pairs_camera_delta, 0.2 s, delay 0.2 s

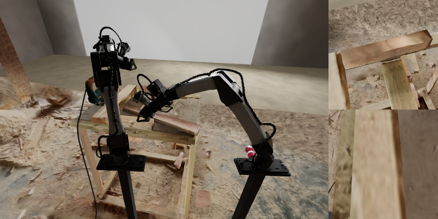R -125 38 894, -71 51 49, 25 -47 85, 75. L -217 -265 1006, 43 7 90, 87 25 -43, 94. Camera 1292, 0 -86 -51

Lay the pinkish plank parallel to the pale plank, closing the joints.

R: position x=+85 y=-44 z=+26 rotation rx=+2.4 ry=+6.9 rz=+11.3 grip=+1 | L: rotation rx=+0.0 ry=+0.0 rz=+0.1 grip=+1
